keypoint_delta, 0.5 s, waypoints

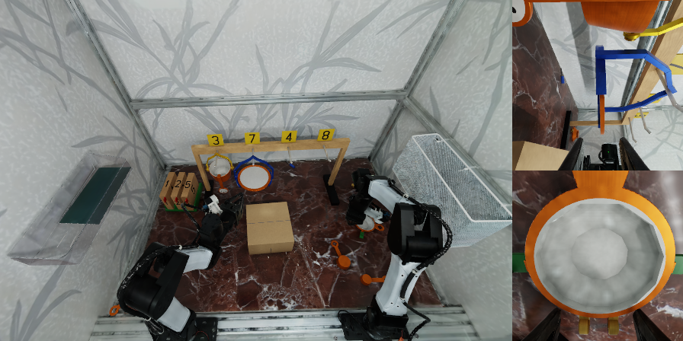R 388 835 442, 1 100 1, -44 1 -90, 63. L -82 693 453, 45 1 89, 2 -100 1, 33. Camera 869, -2 76 65, 100 3 0

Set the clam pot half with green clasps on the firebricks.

R501503499502500504498500496 L500500500500495500500504500
